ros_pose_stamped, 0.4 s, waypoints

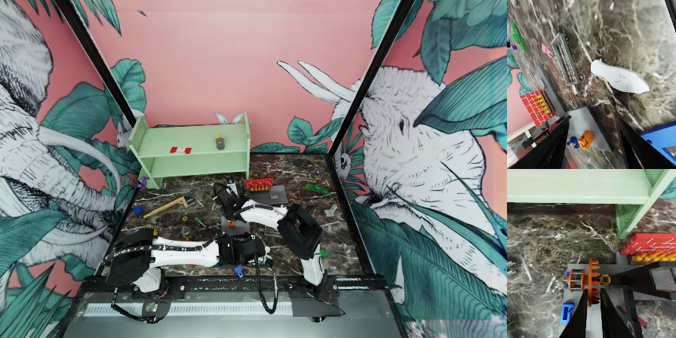R 362 34 96, 73 9 -68, 12 -99 0, 14. L 145 -56 76, 47 -32 -82, -72 40 -57, 64. Camera -106 -46 891, 63 -2 -77, -1 -100 2
right_pose: {position: {x: 0.3622, y: 0.0338, z: 0.0957}, orientation: {x: -0.914, y: -0.053, z: -0.401, w: 0.023}}
right_gripper: {position: 0.0143}
left_pose: {position: {x: 0.1447, y: -0.0565, z: 0.0760}, orientation: {x: -0.475, y: 0.828, z: -0.268, w: 0.131}}
left_gripper: {position: 0.0635}

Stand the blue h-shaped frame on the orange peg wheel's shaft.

right_pose: {position: {x: 0.3623, y: 0.0338, z: 0.0956}, orientation: {x: -0.914, y: -0.053, z: -0.401, w: 0.023}}
right_gripper: {position: 0.0000}
left_pose: {position: {x: 0.1181, y: -0.0263, z: 0.0637}, orientation: {x: -0.356, y: 0.917, z: -0.137, w: 0.118}}
left_gripper: {position: 0.0567}
